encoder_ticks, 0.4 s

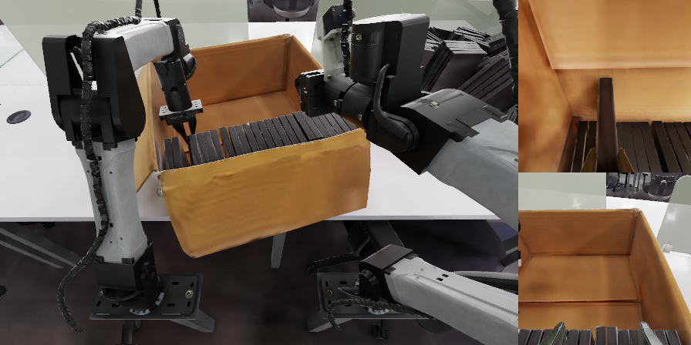R joints 27 53 50 -17 9 3, 311 -104 292, 90 27 -34, 29 -96 1, 54. L joints -5 125 111 -91 6 -21, 358 182 99, -27 -8 -96, 28 -96 0, 15. Camera -95 -5 546, 60 1 -80, 0 -100 -1
2352,2650,2612,1858,2153,2082,54,1996,3470,3307,1014,2113,1813,15

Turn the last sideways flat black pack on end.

2352,2650,2612,1858,2153,2082,55,1978,3355,3252,1066,2071,1787,0
